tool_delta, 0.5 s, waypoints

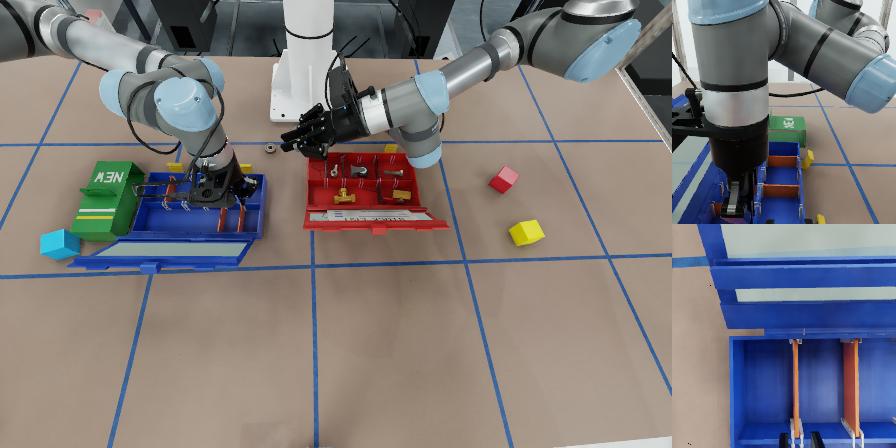R -216 633 353, 0 100 1, -100 0 -1, 19. L -79 487 418, -91 42 -4, -4 0 100, 24. Camera 704, 4 91 42, 100 -5 0

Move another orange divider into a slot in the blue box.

R533500508500500500499 L500500500500500500499
